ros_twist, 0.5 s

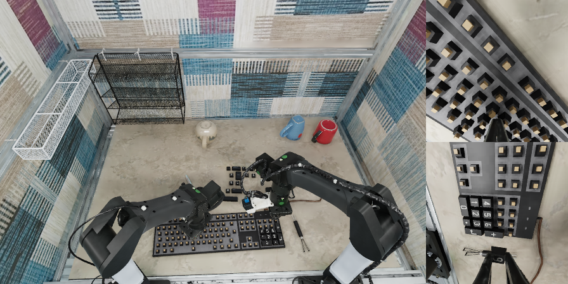R 208 -148 93, -19 -1 -98, 98 3 -19, 15. L 182 120 29, -3 1 -100, 74 -68 -3, 0. Camera -117 55 899, 63 0 -78, -2 -100 -2

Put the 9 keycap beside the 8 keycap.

right_twist: {linear: {x: 0.194, y: 0.007, z: -0.012}, angular: {x: 0.00, y: -0.03, z: -0.09}}
right_gripper: {position: 0.000}
left_twist: {linear: {x: 0.000, y: 0.000, z: 0.000}, angular: {x: 0.00, y: 0.00, z: 0.00}}
left_gripper: {position: 0.000}
